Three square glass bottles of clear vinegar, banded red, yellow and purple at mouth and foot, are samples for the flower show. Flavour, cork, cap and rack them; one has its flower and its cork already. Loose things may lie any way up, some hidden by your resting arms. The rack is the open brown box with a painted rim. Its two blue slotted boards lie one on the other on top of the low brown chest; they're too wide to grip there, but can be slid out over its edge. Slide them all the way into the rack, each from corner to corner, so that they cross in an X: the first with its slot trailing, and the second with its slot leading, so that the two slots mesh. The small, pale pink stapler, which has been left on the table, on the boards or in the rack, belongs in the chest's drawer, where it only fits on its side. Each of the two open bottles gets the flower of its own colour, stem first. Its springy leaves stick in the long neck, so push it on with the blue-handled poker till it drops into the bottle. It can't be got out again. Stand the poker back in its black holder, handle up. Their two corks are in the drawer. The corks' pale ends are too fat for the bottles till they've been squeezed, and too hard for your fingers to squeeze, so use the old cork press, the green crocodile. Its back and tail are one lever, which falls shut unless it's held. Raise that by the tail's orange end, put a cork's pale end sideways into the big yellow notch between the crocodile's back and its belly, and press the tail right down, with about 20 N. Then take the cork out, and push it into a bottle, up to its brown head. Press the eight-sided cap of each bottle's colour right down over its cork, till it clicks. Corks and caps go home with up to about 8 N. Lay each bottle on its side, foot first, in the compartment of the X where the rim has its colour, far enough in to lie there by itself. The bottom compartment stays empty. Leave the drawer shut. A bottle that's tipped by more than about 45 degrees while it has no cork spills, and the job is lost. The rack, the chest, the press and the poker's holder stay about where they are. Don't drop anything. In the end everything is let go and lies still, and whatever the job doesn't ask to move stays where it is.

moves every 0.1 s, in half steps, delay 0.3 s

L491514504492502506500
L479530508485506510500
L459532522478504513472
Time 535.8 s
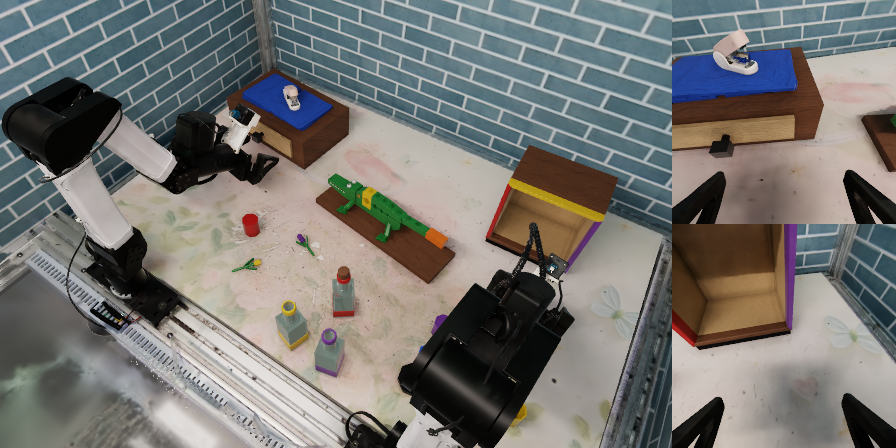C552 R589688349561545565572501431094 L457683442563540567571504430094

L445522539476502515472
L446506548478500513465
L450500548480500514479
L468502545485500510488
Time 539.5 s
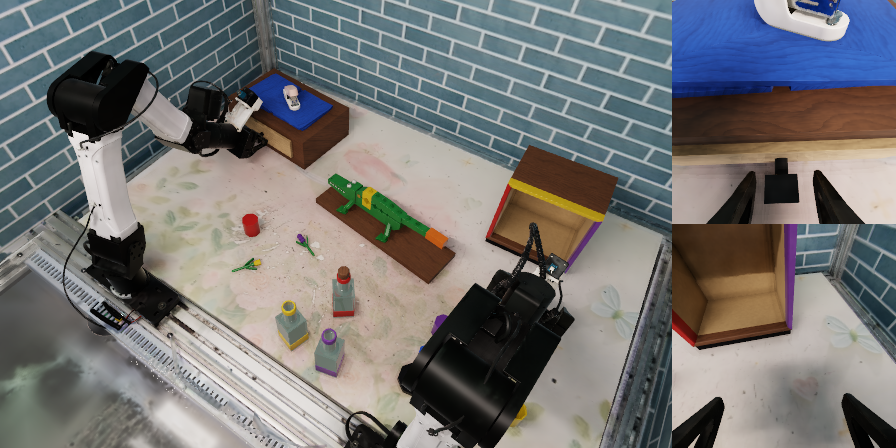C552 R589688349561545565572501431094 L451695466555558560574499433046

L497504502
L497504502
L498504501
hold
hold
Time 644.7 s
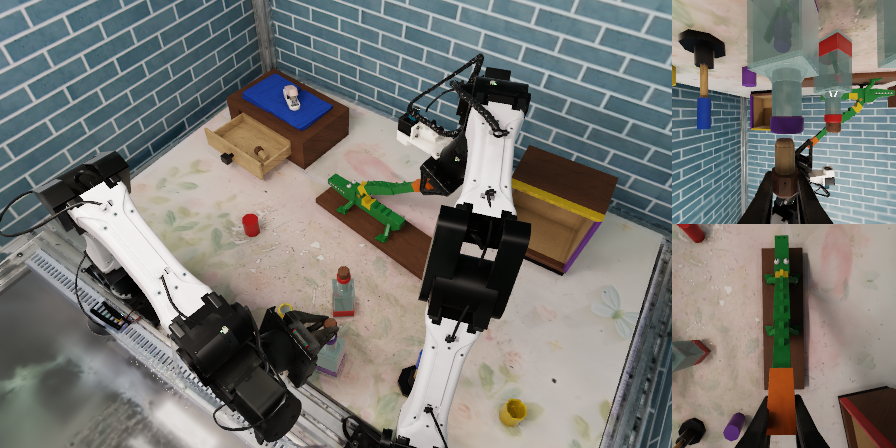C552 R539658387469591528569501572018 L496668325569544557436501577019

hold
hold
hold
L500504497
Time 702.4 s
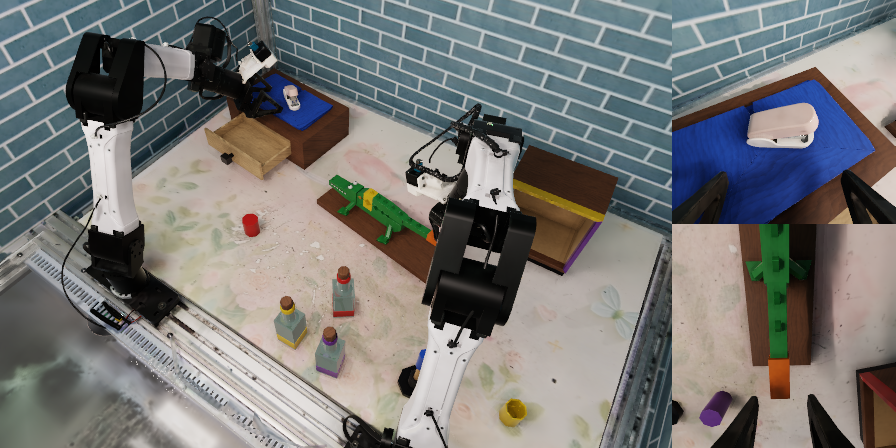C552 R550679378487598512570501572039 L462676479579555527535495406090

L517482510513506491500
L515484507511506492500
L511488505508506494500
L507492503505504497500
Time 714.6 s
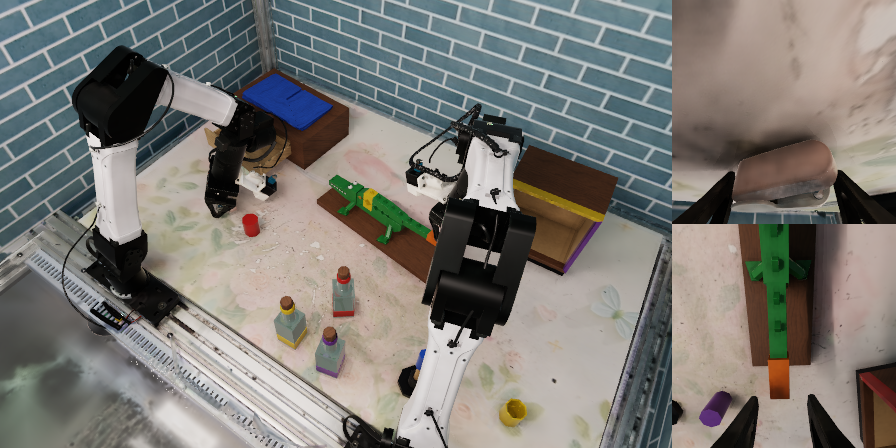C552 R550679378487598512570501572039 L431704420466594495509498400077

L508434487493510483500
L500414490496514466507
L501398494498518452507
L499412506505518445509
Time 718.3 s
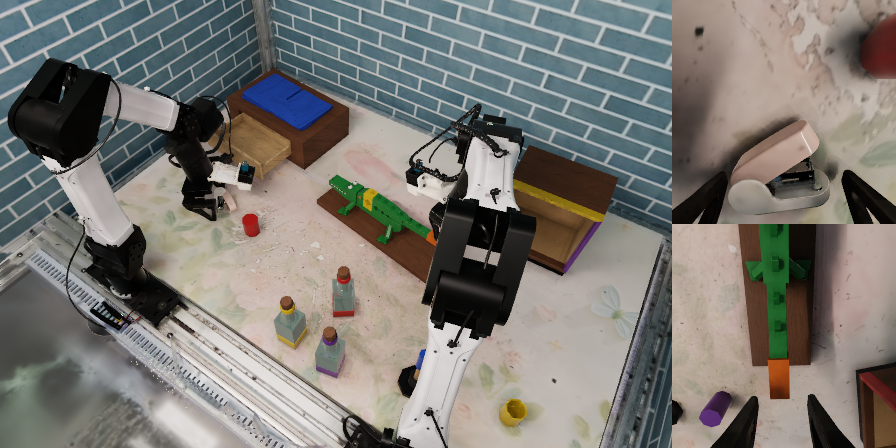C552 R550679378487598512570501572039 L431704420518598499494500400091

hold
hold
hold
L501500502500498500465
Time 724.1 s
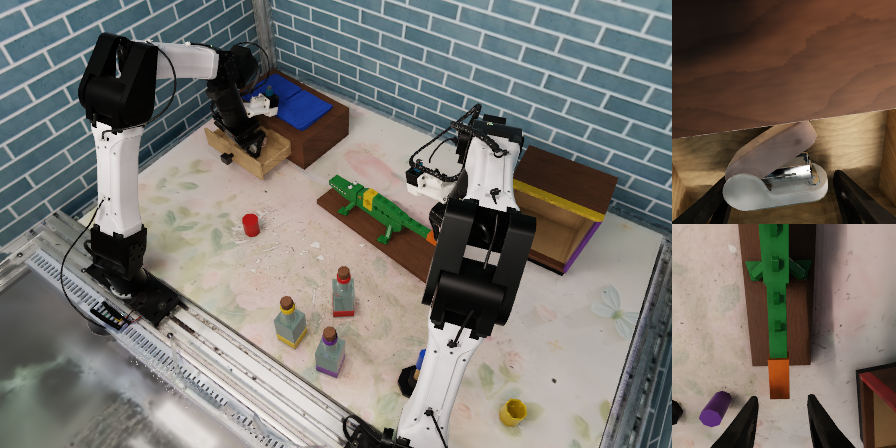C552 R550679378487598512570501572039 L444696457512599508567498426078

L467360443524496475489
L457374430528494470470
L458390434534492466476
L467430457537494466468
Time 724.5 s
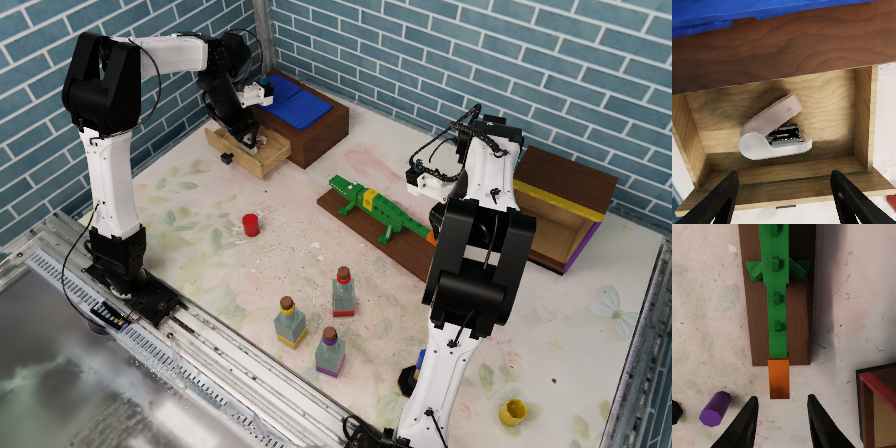C552 R550679378487598512570501572039 L443684454516598514567500426071

L479458481539494465480
L491490509540496467477
L496512522542496465486
L502528533541496468490
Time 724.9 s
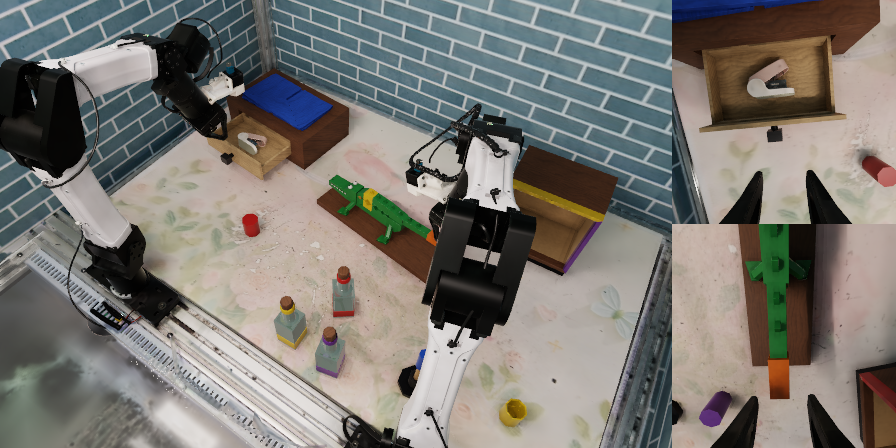C552 R550679378487598512570501572039 L434671441527592529570501429030

L505532541541496471500
L508528546537498473500
L509526547534498476500
L507522541528498480500
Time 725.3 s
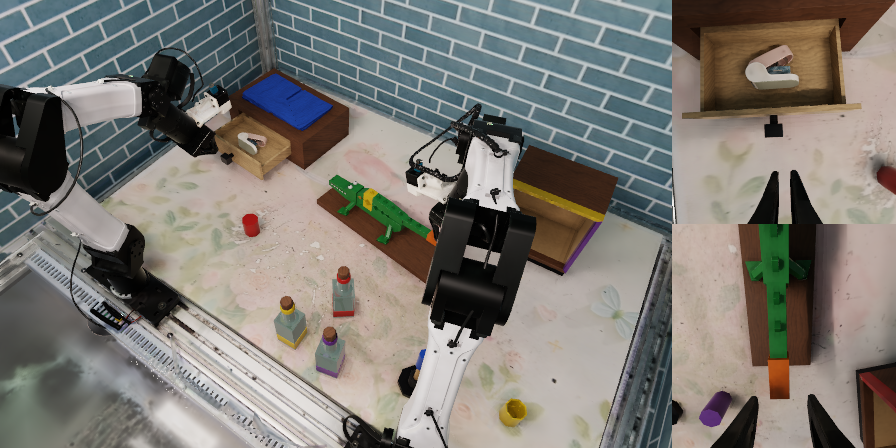C552 R550679378487598512570501572039 L430681438535586538573500432009

L506524533521498485500
L502514523514498488500
L500506517510498490500
L503494518510498490500
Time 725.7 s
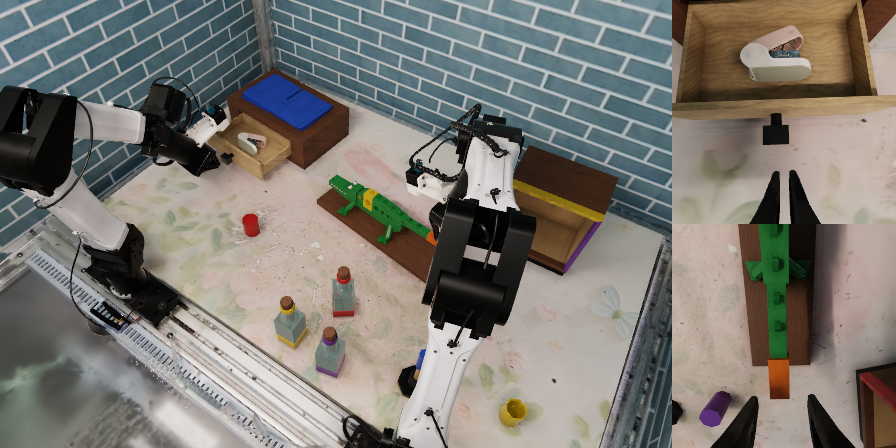C552 R550679378487598512570501572039 L429694439540580545574500433009

L506486515509500491500
L506482515509500491500
L506482515509500491500
L504482517509500491500
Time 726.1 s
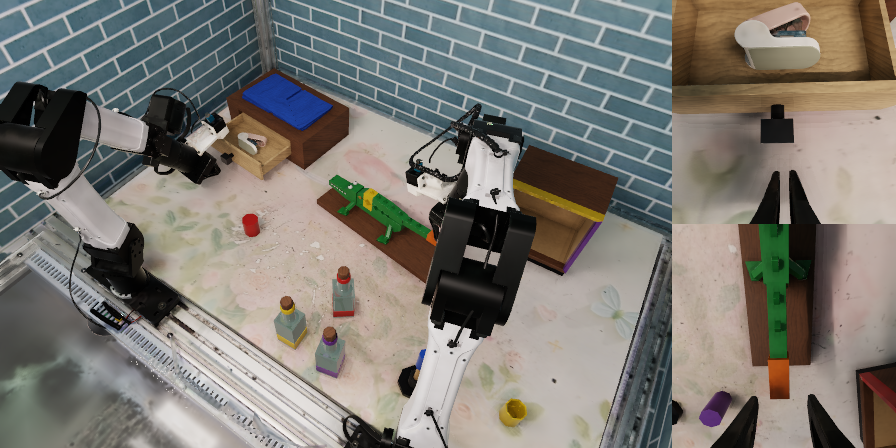C552 R550679378487598512570501572039 L429697439540580545575500434009

L503482515507500493500
L504486512505500494500
L505488507505500497500
L505490507
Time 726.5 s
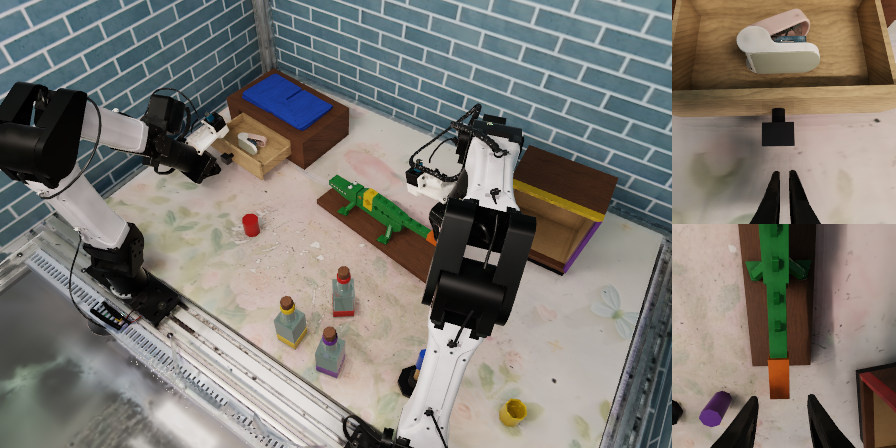C552 R550679378487598512570501572039 L429696440541578546575500434009

L502492503
L501494502
L501494502
L501496502
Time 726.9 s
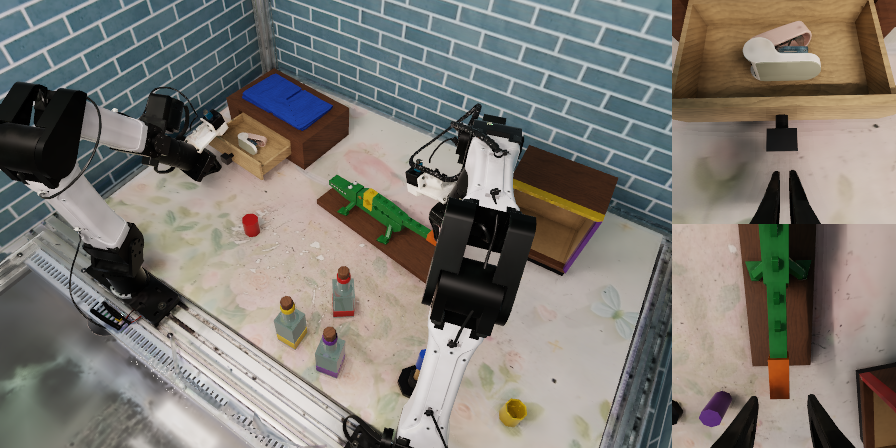C552 R550679378487598512570501572039 L429695441542577548575500434009

L501496502
L501496502
L500496503
L498496501
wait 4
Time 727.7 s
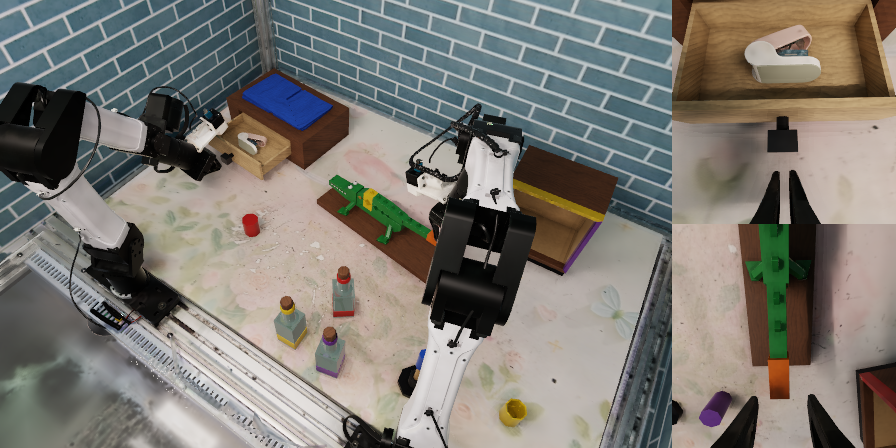C552 R550679378487598512570501572039 L429695441543576548575500434009

hold
L512500516500498500500
L525498531500496500500
L541498554
L554498572
L558498579
L560498580
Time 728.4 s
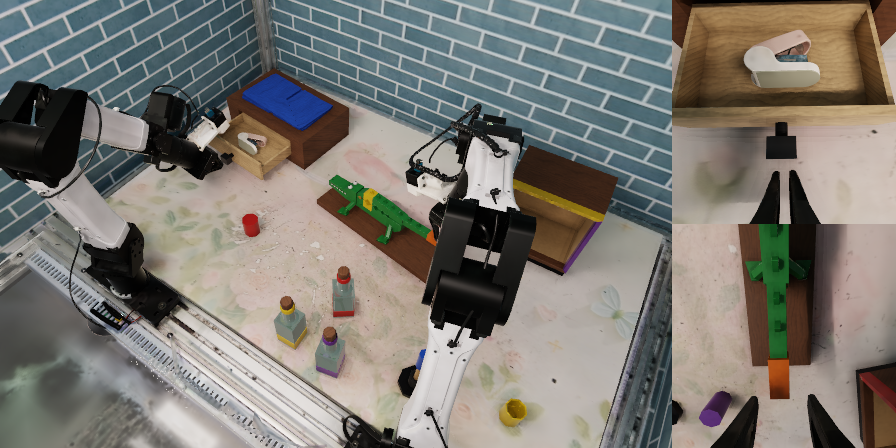C552 R550679378487598512570501572039 L431695443543577548575499434009

L556496575504498499500
L553494568
L541496554
L530496542
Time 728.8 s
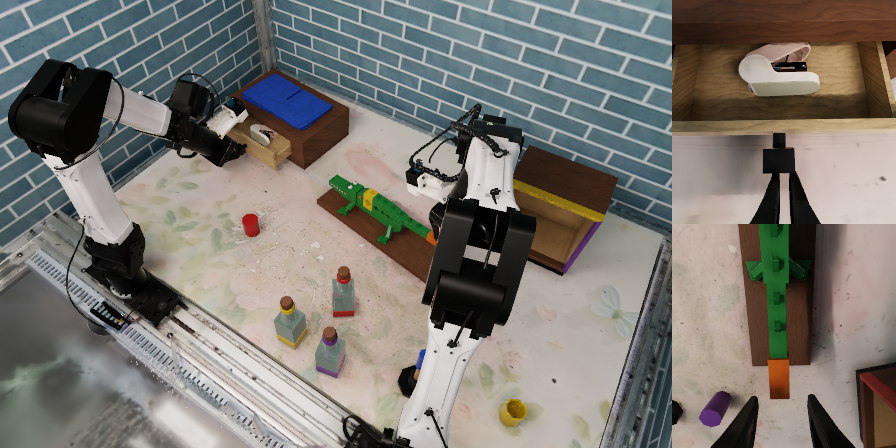C552 R550679378487598512570501572039 L440695452542578547575499434009

L523498533
L521500529503500500500
L516502523
L512502516
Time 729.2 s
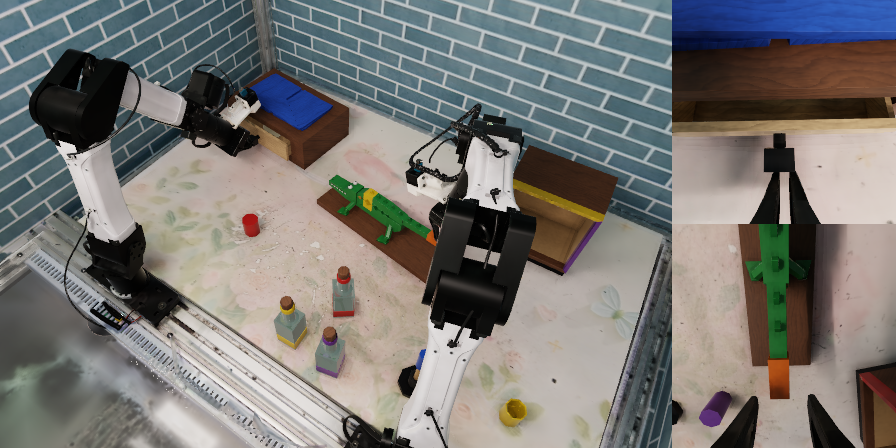C552 R550679378487598512570501572039 L446694460543577548575499434009

L508502514
L506502513
L506502513
L508504511
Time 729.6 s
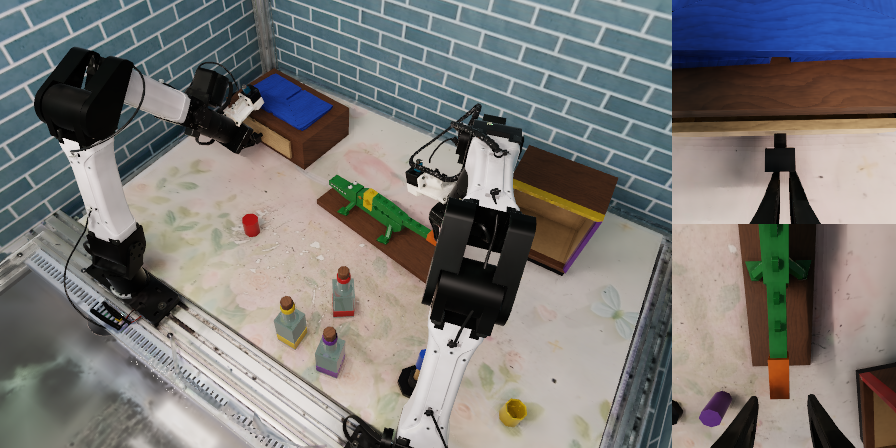C552 R550679378487598512570501572040 L447694461543576548575499434009

L507504510
L505502507
L505498507
L505494507
L505494507
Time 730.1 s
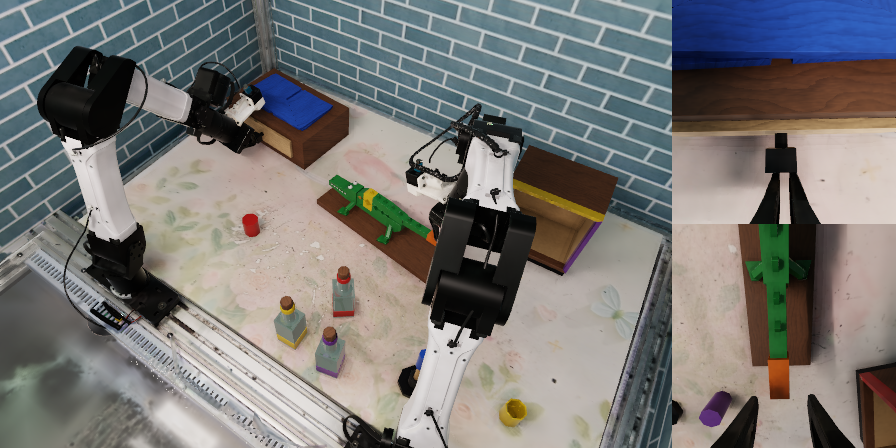C552 R550679378487598512570501572040 L448695462542577548575500434009

L505494507
L505494507
L505494507
L505494507
L505494507
L505494507
L488484486497500500500
L474474467494500502500
L464452449491500501500
L456434431488500504500
L474428440485500506509
L491438453479500508509
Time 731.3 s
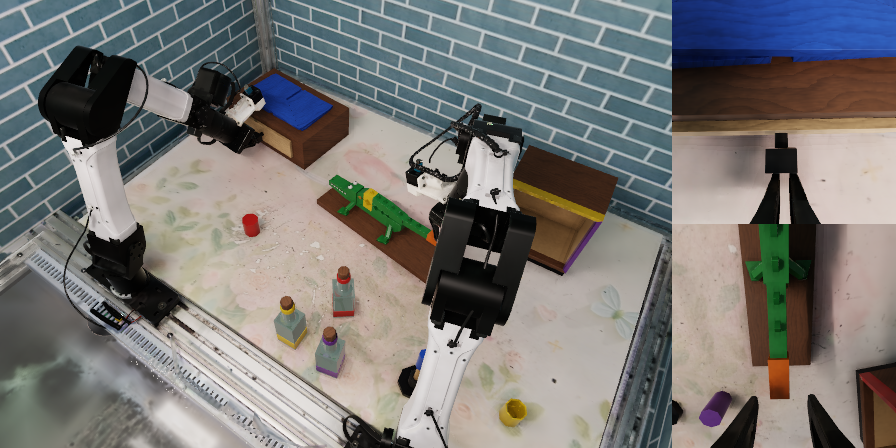C552 R550679378487598512570501572040 L448694462542577548575500434009

L530450501477500509516
L557458535478500511511
L576488566476500512513
L575522577472500515508
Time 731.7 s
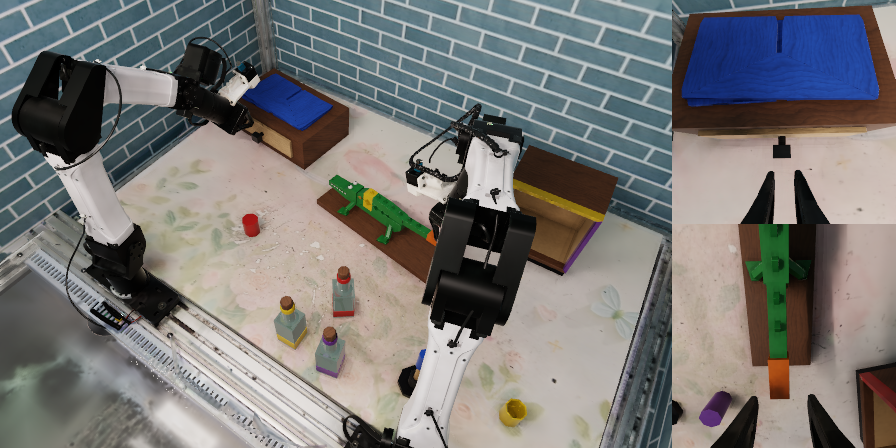C552 R550679378487598512570501572040 L449676462544573552575501434019

L562550576470498516506
L556556575473498517500
L540558560476498515500
L532556548480498514500
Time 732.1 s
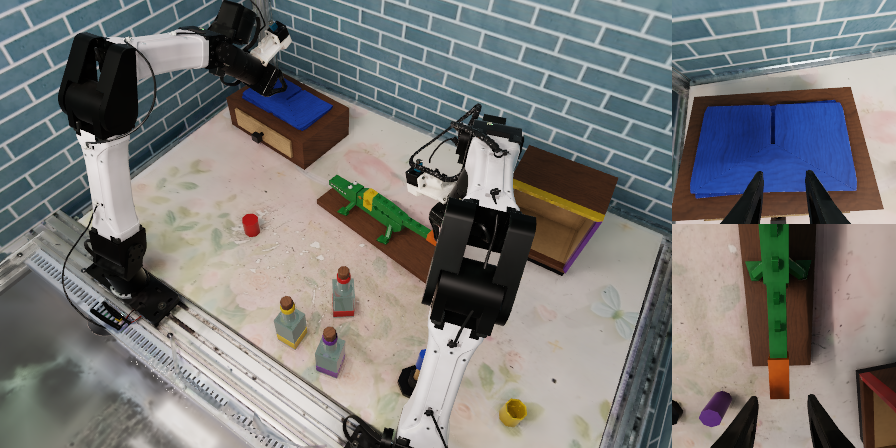C552 R550679378487598512570501572040 L468665480548571551572501431034

L514558530482498513500
L503558522484498512500
L488564501482498513500
L478564486479498512500
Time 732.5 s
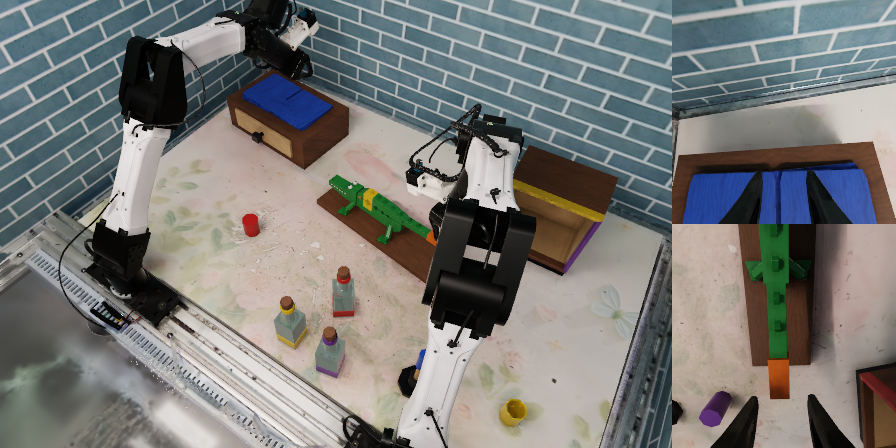C552 R550679378487598512570501572040 L482668498549571551572501430036

L473558475479498512500
L473548475482498513500
L473548475482496513500
L473546475482496513500
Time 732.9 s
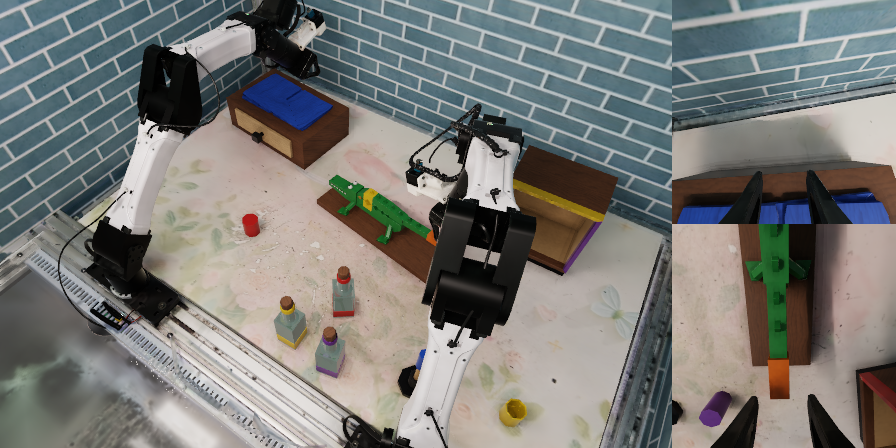C552 R550679378487598512570501572040 L484671501548571551572501430036

L473548475482498513500
L473548475481498511500
L473546475483498510500
L476536480484498509500
L485518486490498507500
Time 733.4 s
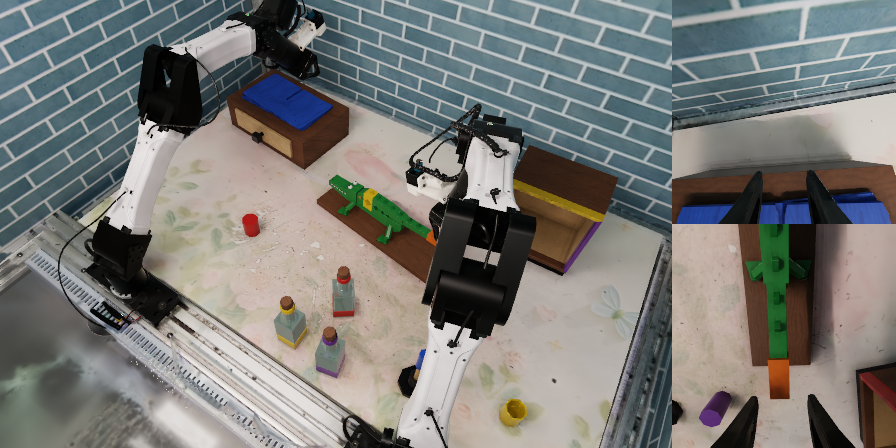C552 R550679378487598512570501572040 L484671501548572551572501431036

L492496496
L497490502
L499488506
L502486506
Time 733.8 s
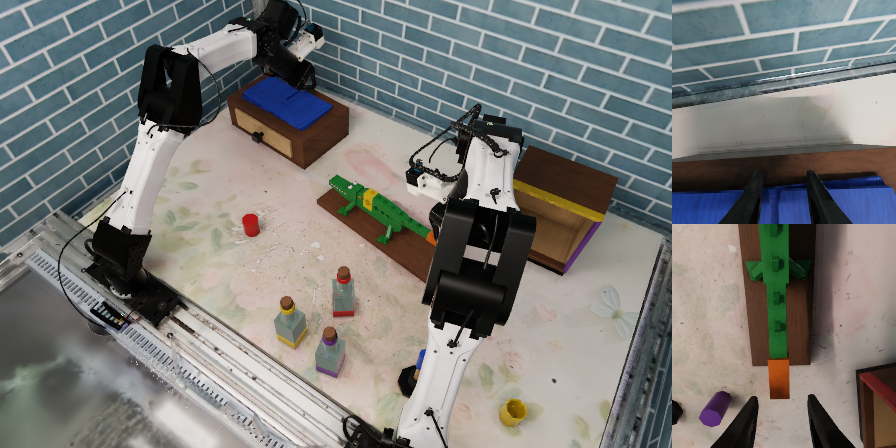C552 R550679378487598512570501572040 L481678497544578545572499431036

L502486506
L502486506
L501488504
L501490504
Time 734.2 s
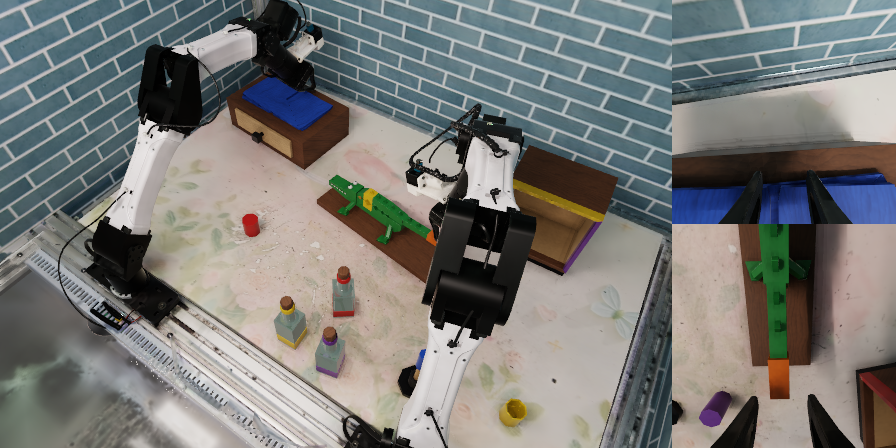C552 R550679378487598512570501572040 L481678497543579544572499431036

L500494503
L500494503
L500496503
L500496503
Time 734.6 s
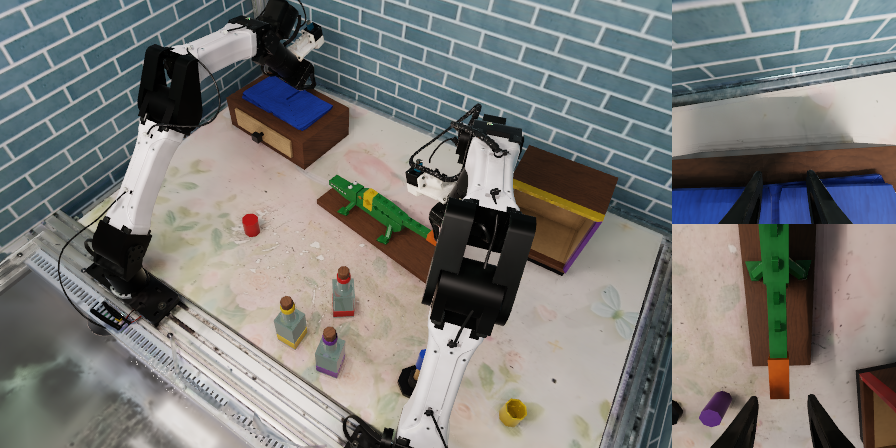C552 R550679378487598512570501572040 L481677497543578545572499431036

L500496503
L500496503
L500496503
L501496502
L501496502
L503496500
L503496500
L503496500
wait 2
L500502500
L497508500498498501500
L494516499497496502500
L493522497495494503500
L495526496495494503500
L494532495493496505500
L495532493493498505500
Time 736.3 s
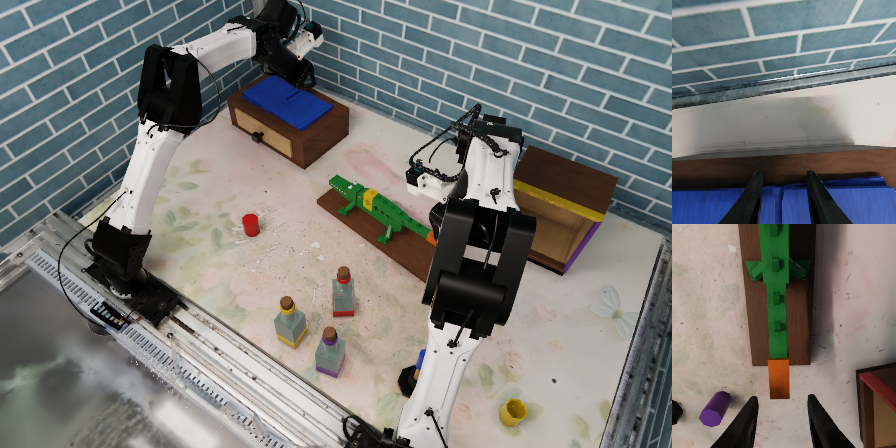C552 R550679378487598512570501572040 L481677498543578546573500432036

L497532492493498505500
L497532492493500505500
L497532492493500505500
L499532491493500505500
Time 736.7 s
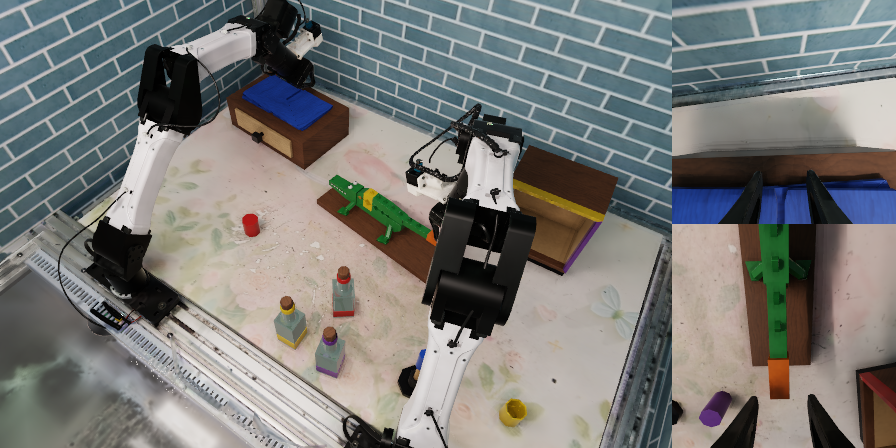C552 R550679378487598512570501572040 L480677499542578547574500433036

L499532491493500505500
L499532491493500505500
L497530492493500505500
L497528495495500503500
L498522497
L499520496
L502512499
hold
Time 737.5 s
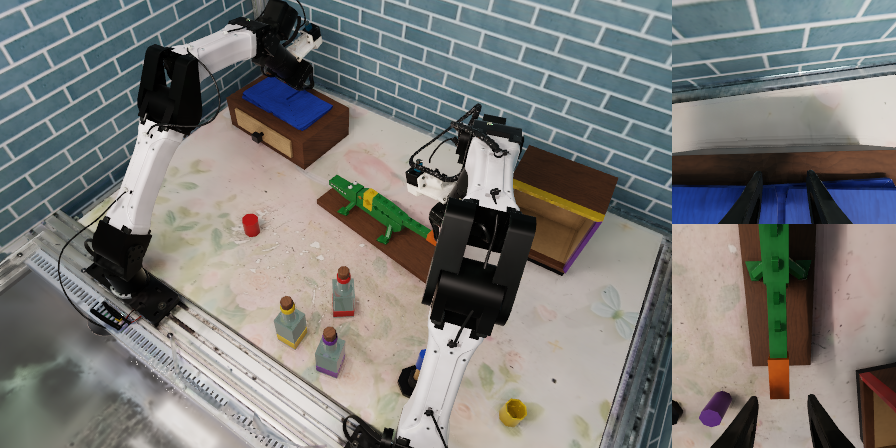C552 R550679378487598512570501572040 L480679498541579546575500433036

hold
hold
L494516495495498503500
L486532488490498507500
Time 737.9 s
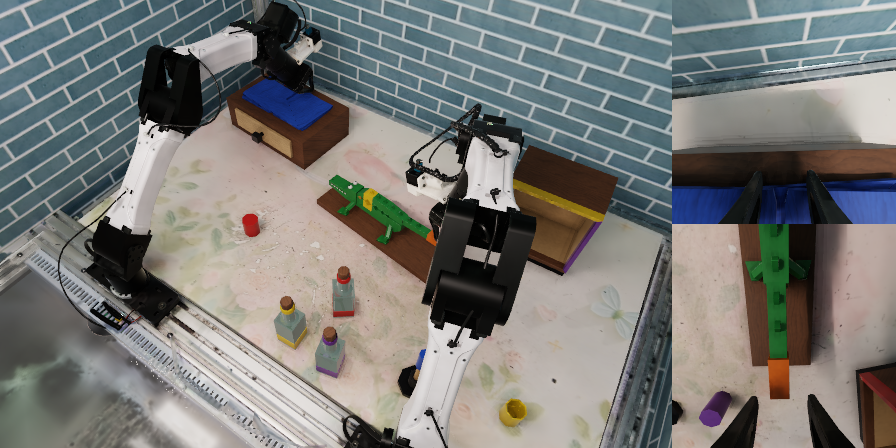C552 R550679378487598512570501572040 L480681498541579545575500433036

L479546481485498510500
L474560474480496514500
L465560461476498517500
L456560448471498521500
L446560438466498524500
L438558426461498528500
L429556418459498532500
L421554409454496535500
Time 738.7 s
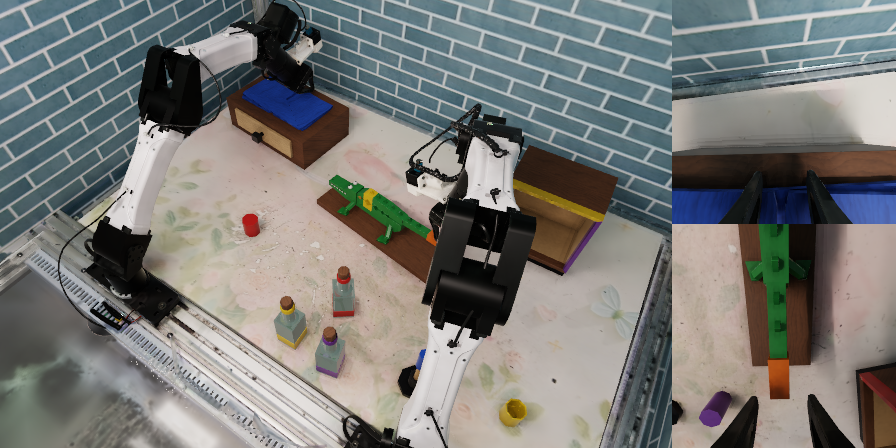C552 R550679378487598512570501572040 L480681498541579546575500433036

L421550409456496534500
L424546414456496531500
L433546423461498528500
L439546431464498526500
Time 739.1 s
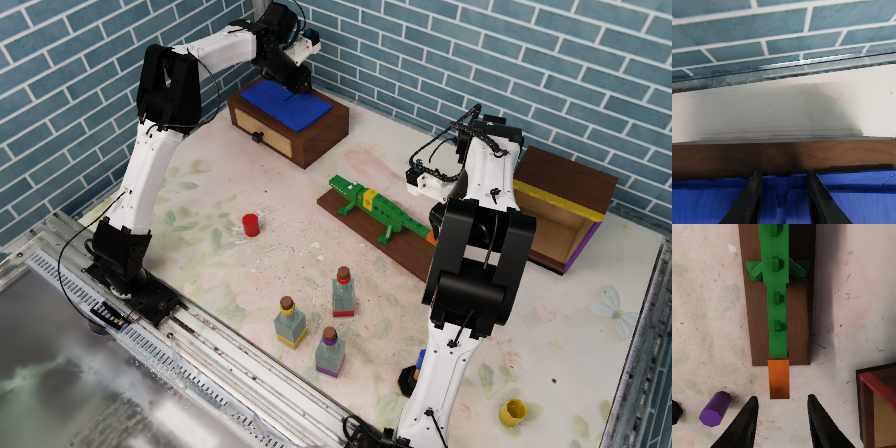C552 R550679378487598512570501572040 L478681496538582544575501434036

L456532448473498517500
L473514463483500510500
L485496476491500504500
L496478488497500500500
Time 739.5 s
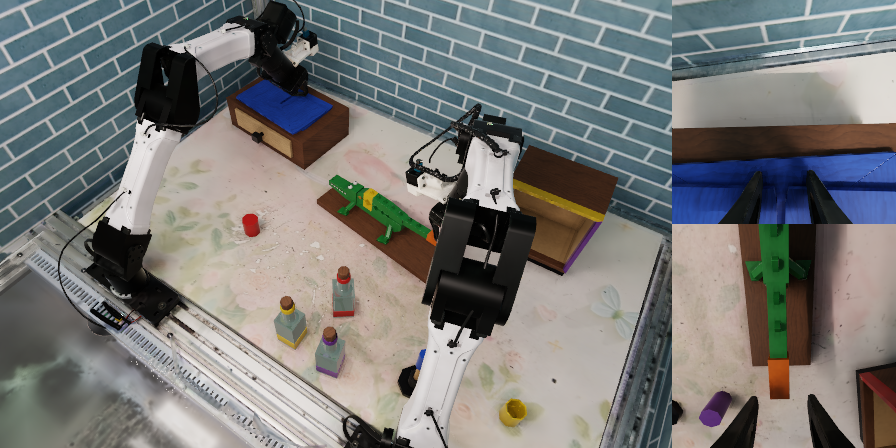C552 R550679378487598512570501572040 L476681494536584541575501434036

L503466498502500496500
L510454507509500491500
L519456520512498486500
L529458534516494484500
L531464540517494483500
L532472541516494484500
L523488528510498490500
L516496516505500494500
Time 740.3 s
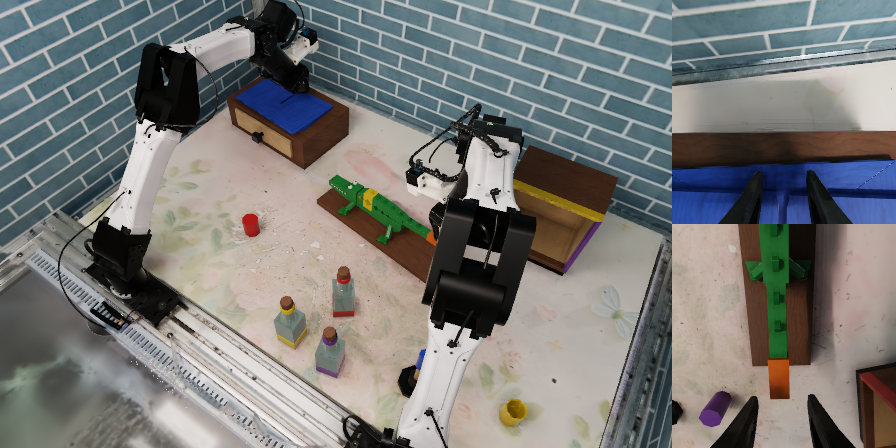C552 R550679378487598512570501572040 L478679496538581545576500435036

L511500509503500498500
L508504504500502500500
L505520497497502502500
L502534489492502506500
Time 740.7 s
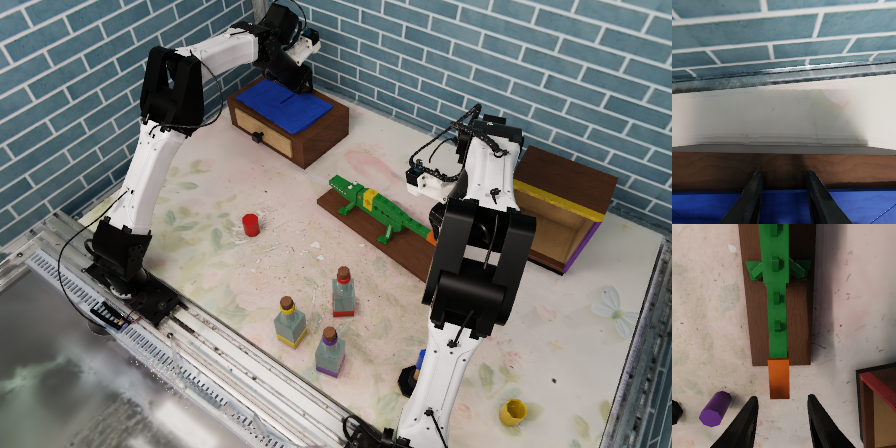C552 R550679378487598512570501572040 L479682499538580546577500437036

L489546481487504509500
L480558475482508513500
L470558465479506515500
L465558454474506519500
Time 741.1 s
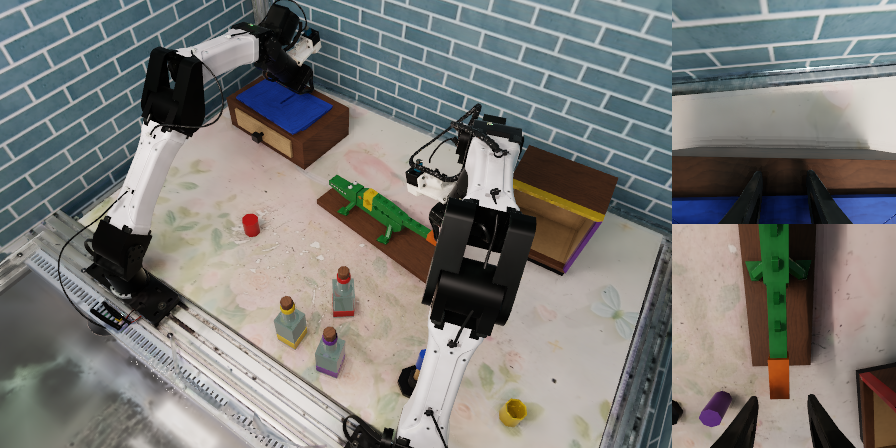C552 R550679378487598512570501572040 L479682500539579547577500437036

L459558446471504521500
L452558436467504523500
L445556426463504527500
L438554419461504528500
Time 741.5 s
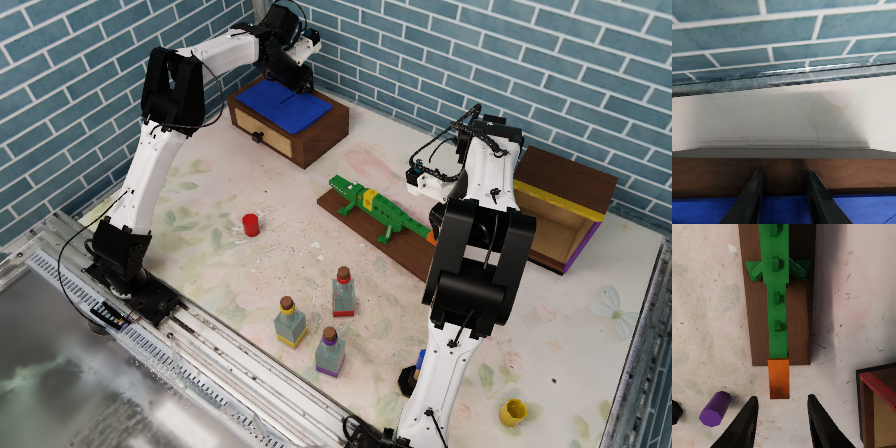C552 R550679378487598512570501572040 L479682500539579547577500436036

L433554413459504532500
L427552407456504534500
L429550411457502533500
L430548415460502531500
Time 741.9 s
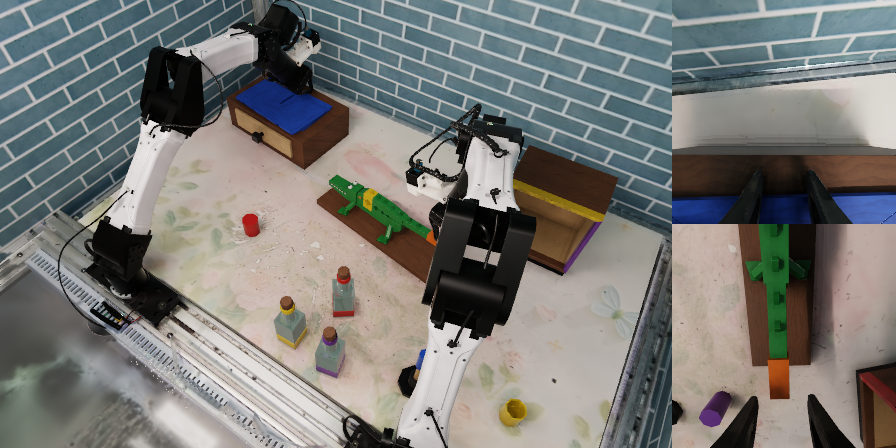C552 R550679378487598512570501572040 L479682499539580546576500435036

L434548422462502529500
L439548425464502526500
L456528445476502517500
L471508462485502510500
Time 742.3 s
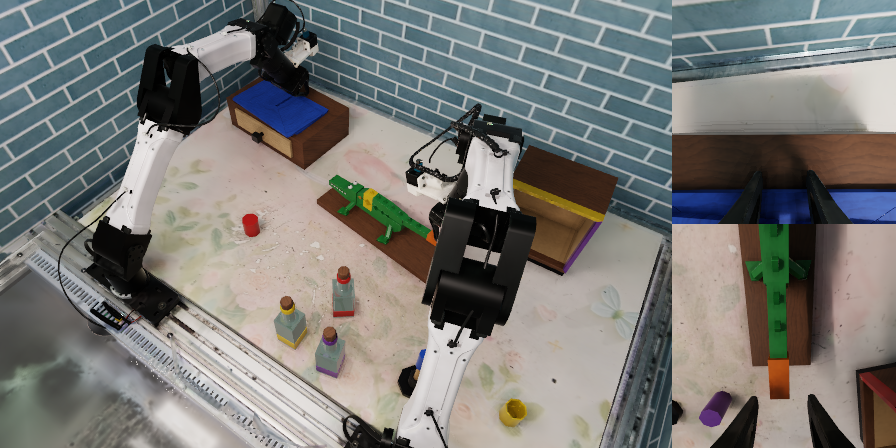C552 R550679378487598512570501572040 L476682495536584542576500435036

L485460476500504500500
L501414487513504491500
L499416488511504492500
L500420493513504494500
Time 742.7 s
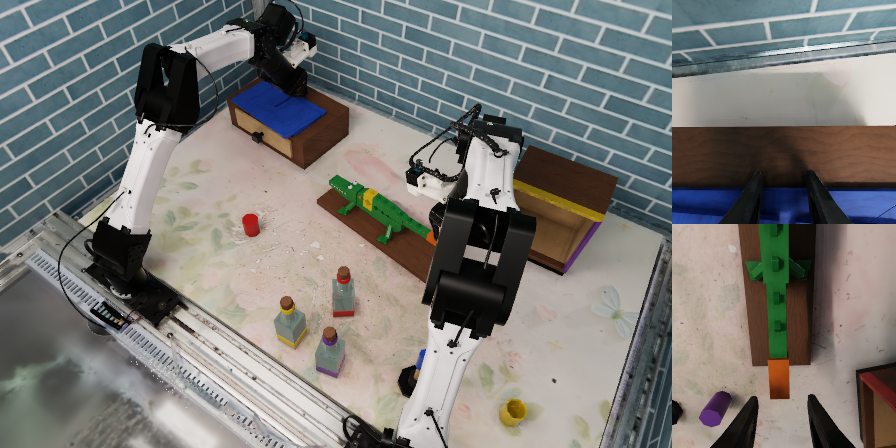C552 R550679378487598512570501572040 L475682494535584542576500435036

L502426496513504494500
L502432496511504495500
L502432496511504495500
L500430497511502495500
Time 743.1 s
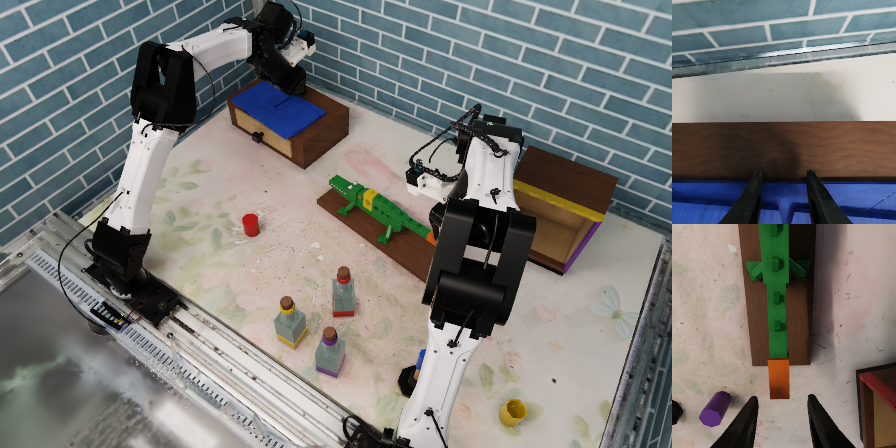C552 R550679378487598512570501572040 L475680493536583542576500435036

L500436497510502493500
L500450497507502495500
L502478496
L502504496
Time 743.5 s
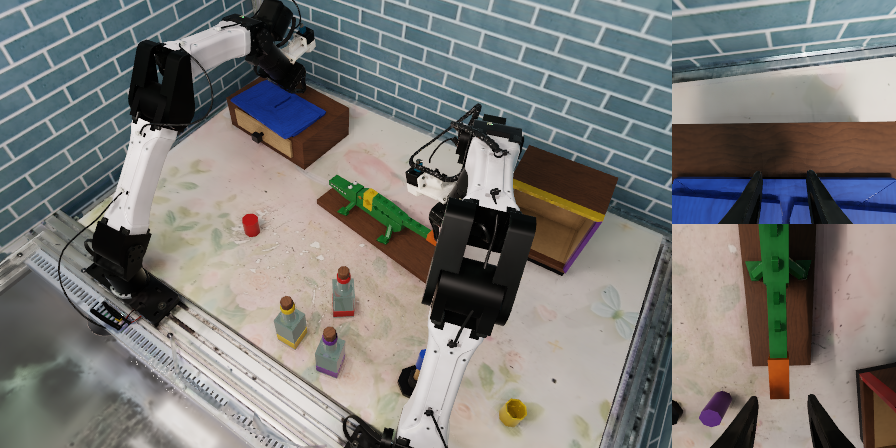C552 R550679378487598512570501572040 L475676494537582544576501435036

L500514497
L500512500
L501510502
L501510502
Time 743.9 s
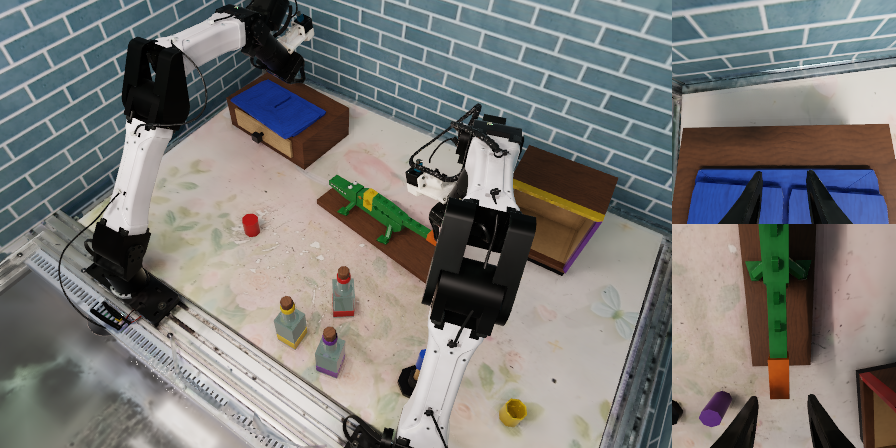C552 R550679378487598512570501572040 L475670493538580546575502434036

L502508503
L502508503
L502508503
L502510503
